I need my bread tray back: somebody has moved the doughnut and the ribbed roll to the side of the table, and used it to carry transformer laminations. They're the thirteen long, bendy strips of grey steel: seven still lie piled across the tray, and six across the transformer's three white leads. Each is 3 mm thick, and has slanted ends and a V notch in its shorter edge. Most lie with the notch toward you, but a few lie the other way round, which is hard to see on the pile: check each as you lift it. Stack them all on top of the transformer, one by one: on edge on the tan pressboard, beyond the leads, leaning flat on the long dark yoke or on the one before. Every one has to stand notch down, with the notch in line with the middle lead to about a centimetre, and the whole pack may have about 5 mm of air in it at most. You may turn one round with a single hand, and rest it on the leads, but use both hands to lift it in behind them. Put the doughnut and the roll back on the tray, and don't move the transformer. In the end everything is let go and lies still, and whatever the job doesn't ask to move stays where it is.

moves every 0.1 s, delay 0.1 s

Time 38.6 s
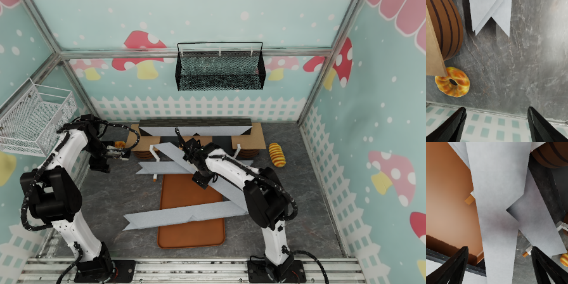C551 R501702366511595528557471577078 L397690379505599514502514401078

R500519507
R502519507
R503519506
R503519506
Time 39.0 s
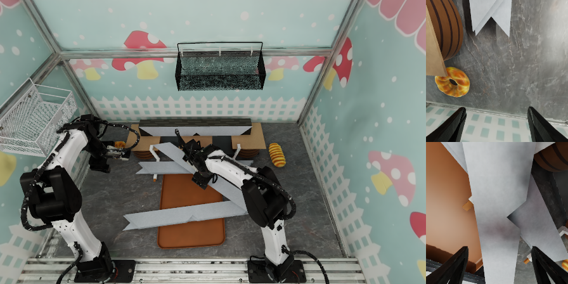C551 R500704368510595530557470577078 L397690379505599514502514401078

R503520505
R502518504
R502515503
R502512503
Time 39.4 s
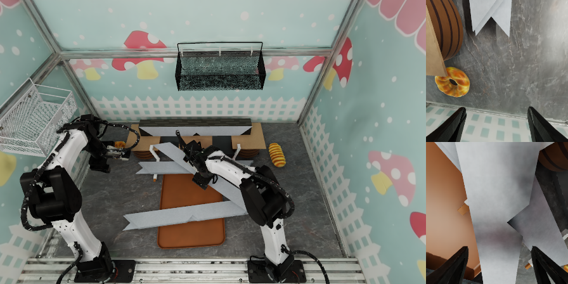C551 R500707369510595530557470577078 L397690379505599514502514401078

R503511502
R503511502
R503510501
R501506500
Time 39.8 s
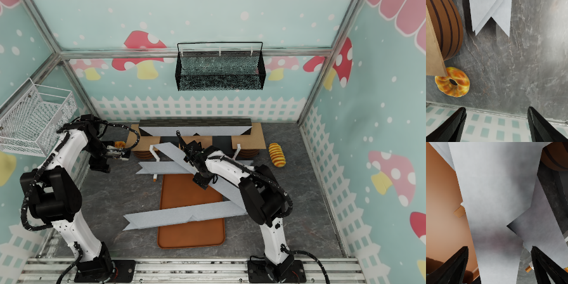C551 R501709369511595529557470577078 L397690379505599514502514401078

R499502499
hold
hold
R499500499499500501476
